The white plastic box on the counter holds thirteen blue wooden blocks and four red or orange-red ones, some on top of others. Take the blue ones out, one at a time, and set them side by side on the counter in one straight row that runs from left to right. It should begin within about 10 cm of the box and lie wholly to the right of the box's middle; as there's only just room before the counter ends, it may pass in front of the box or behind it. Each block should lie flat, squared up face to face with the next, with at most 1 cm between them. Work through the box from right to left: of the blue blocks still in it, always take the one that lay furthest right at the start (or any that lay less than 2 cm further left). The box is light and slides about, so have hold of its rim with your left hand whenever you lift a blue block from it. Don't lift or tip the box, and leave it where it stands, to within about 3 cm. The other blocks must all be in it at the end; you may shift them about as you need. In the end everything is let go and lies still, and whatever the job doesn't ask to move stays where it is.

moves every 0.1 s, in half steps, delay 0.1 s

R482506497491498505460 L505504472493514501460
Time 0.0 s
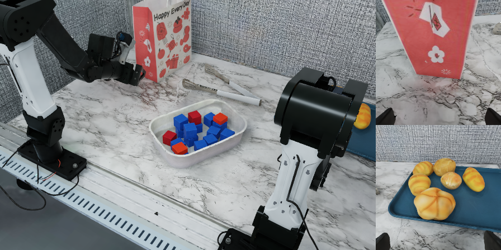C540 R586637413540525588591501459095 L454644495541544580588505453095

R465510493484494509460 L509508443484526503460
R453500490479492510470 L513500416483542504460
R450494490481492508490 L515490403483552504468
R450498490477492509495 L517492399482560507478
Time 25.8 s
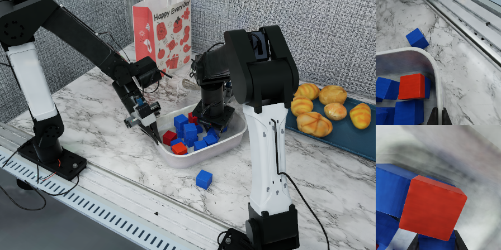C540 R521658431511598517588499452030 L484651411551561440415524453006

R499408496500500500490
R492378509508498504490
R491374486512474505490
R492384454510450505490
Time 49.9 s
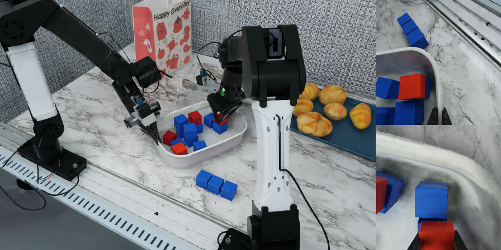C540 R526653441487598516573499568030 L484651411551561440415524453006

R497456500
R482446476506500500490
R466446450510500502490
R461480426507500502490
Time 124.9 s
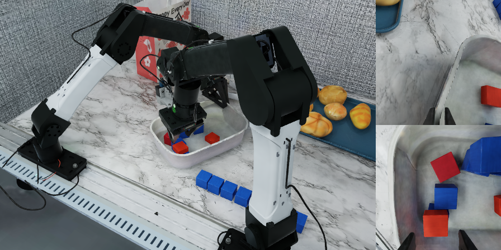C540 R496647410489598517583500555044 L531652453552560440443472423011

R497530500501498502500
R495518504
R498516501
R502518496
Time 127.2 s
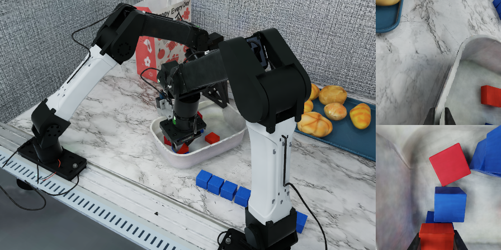C540 R496652410489598517583499556030 L531652453552560440443472423011

R502478499
R503458495497500500490
R531446521500500503490
R555436553507500505490
R574466566510500505490
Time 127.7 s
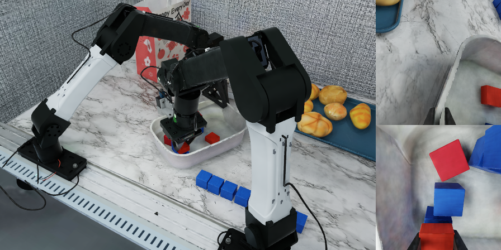C540 R499649412490598516583499556030 L531652453552560440443472423011

R576502562508500504490
R543534532504494502490
R513560512500492503490
R499562498498494504490
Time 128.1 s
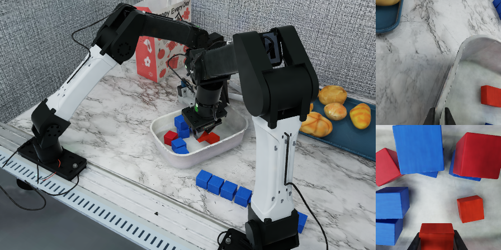C540 R510651419491598519584497554030 L531652453552560440443472423011

R493548501500496506490
R491526508504498505490
R491514511505498506490
R494508508504500505490
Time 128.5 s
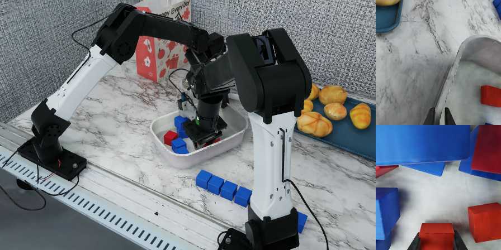C540 R510660418491598517583498556030 L531652453552560440443472423011

R495504504
R494500502
R496500501
R496502498
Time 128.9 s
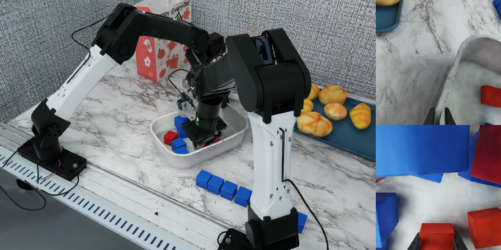C540 R510660419491598518583498556030 L531652453552560440443472423011

R496502498
hold
hold
hold
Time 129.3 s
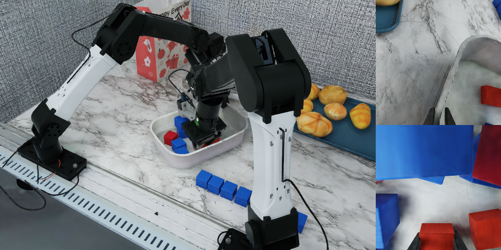C540 R510660419490598518583498556030 L531652453552560440443472423011

hold
hold
R502500499498500501514
R502500499498500501512
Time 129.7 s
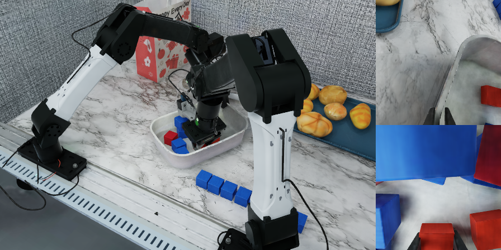C540 R510660419489598518583499556032 L531652453552560440443472423011

R500500500500500500509
hold
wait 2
R506480492496500498500
R510460481490500495500
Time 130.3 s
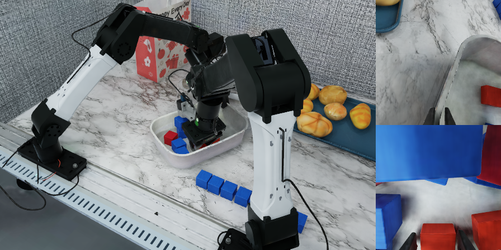C540 R509660418489598517583500556041 L531652453552560440443472423011

R509426482489502493500
R505392490493504495500
R497372497495510494500
R495368491494514492500
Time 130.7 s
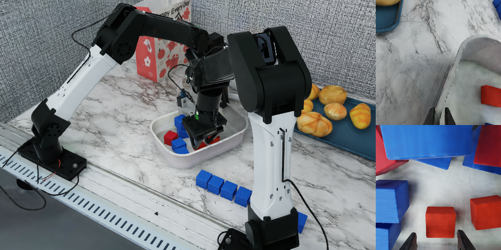C540 R510651417491599511583502555041 L531652453552560440443472423011

R468392472489518491500
R447416450485522489500
R442448444487520490500
R450470450491518492500
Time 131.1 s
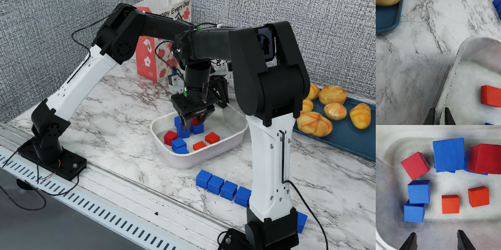C540 R500637414493599509586501551041 L531652453552560440443472423011

R478502468494516492500
R500520484495514494500
R512526495498512494500
R512530495498508494500
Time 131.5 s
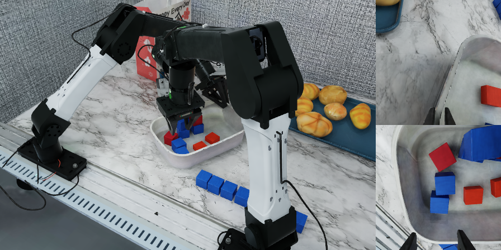C540 R496639409496600504588502547041 L531652453552560440443472423011

R510518502500506494500
R505506506
R504500507
R505498506
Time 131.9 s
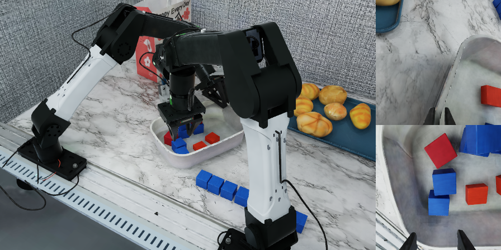C540 R497641409497600503589501545041 L531652453552560440443472423011

R507498505
R507498505
R504498505
R503498503
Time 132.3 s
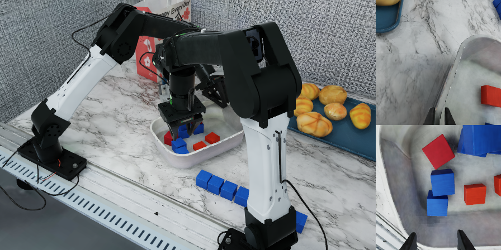C540 R497641409498600504589500545041 L531652453552560440443472423011

hold
hold
hold
hold
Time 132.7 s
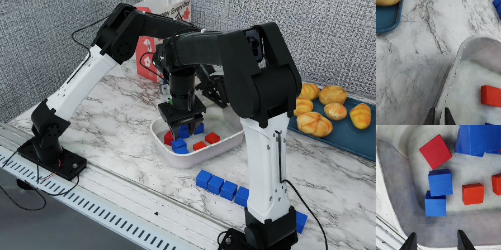C540 R497641410498600504590499544041 L531652453552560440443472423011

R495524507503500503500
R495550512
R498572507
R500582500
R500562500
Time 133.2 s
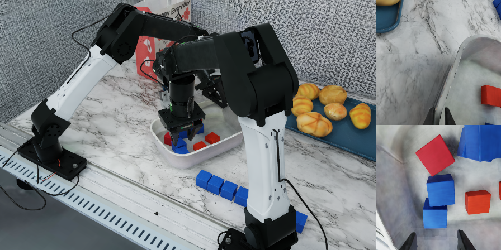C540 R498650409499600504590499544041 L531652453552560440443472423011

R497540505
R495524510504500505500
R495522507
R500522500
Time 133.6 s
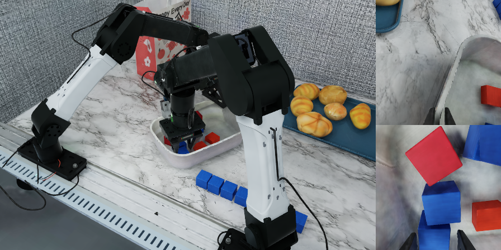C540 R497655410498600506590499544041 L531652453552560440443472423011

R503522495
R503516495
R502512496
R502508496
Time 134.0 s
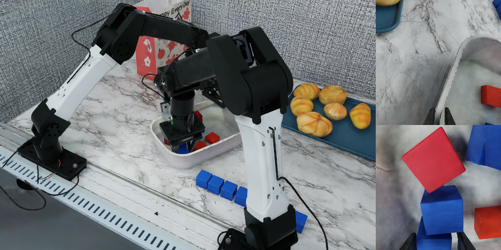C540 R497657410498600506590499544041 L531652453552560440443472423011

R503508495
R503508495
R503508495
R503506495
R502504496
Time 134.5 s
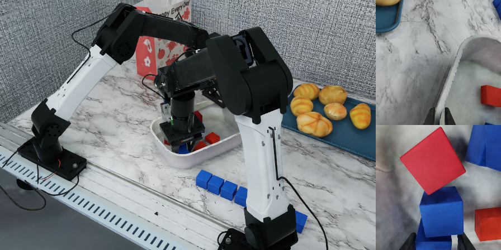C540 R498657410498600506590499544041 L531652453552560440443472423011

hold
hold
hold
R499500498499500498474
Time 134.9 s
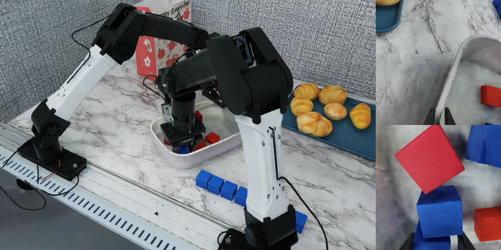C540 R498658410498600505590499544041 L531652453552560440443472423011

R499500498499500498474
R500500500499500498486
R500500500499498498486
R500500500500500500486
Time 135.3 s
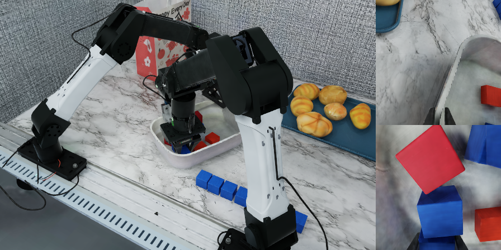C540 R498658410498600505590500544030 L531652453552560440443472423011

R500490497499500498490
R505480493496500498490
R505460490
R505442490495500497490
R503414497500500500490
R501390502
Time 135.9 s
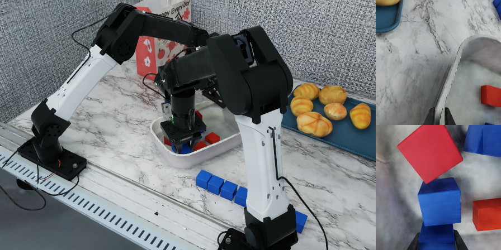C540 R498653409500600502590499544030 L531652453552560440443472423011

R532388488507524502490
R563390473508548504490
R595420454507574502490
R607452441503588500490
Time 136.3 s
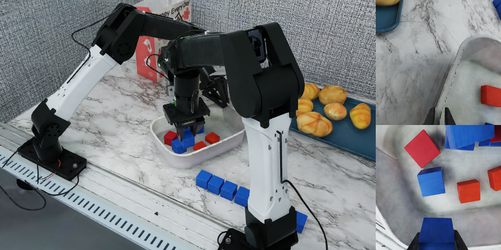C540 R504639408498600506596500528030 L531652453552560440443472423011

R604480438499594498490
R597488444499598498490
R590486455503600500490
R586482459506600498490
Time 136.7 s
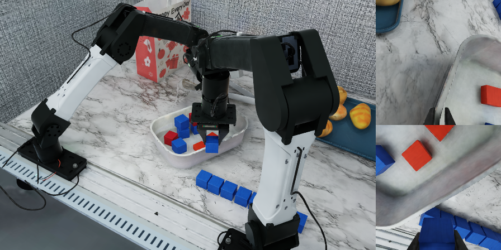C540 R520639400501600502598500481030 L531652453552560440443472423011

R584482457506600498490
R582484454506598498490
R581486450505600496490
R578488447503600495490
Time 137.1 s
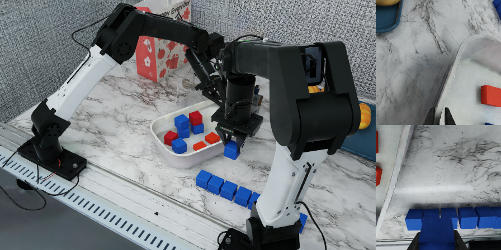C540 R533638394501600502577500437030 L531652453552560440443472423011

R576488441503598495490
R573490435502598496490
R570490428502598496490
R567490425500598494490
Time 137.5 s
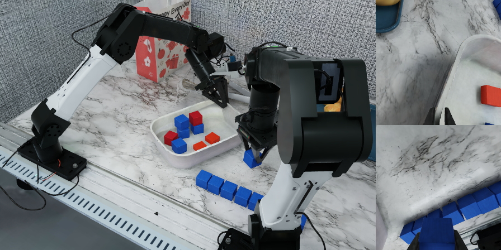C540 R545638386502600501537500407030 L531652453552560440443472423011

R566494418500598494490
R567496412500598494490
R570500406499594496490
R569504405498590494490
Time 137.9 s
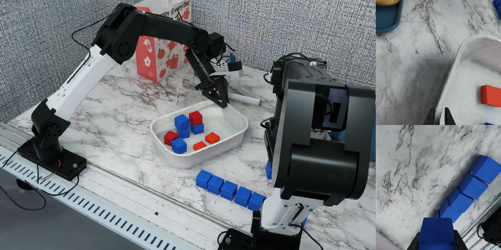C540 R556638374502600500487501401030 L531652453552560440443472423011

R564508414498572494490
R556510424499554493490
R535520449499528493490
R515528469498510494490
